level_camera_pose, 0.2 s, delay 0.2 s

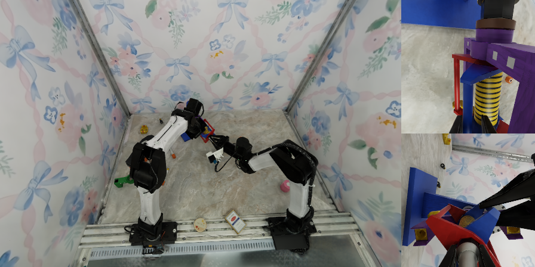R 64 710 532, -78 5 63, -13 -99 -7, 21. L 6 684 551, 32 87 38, 72 -48 50, 18. Camera 859, 1 78 62, 100 -1 0
R516678383422505563487401493021 L501671388532587538572452550018

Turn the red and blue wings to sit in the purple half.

R516678383422506563487401493000 L499668388530586540572452550017
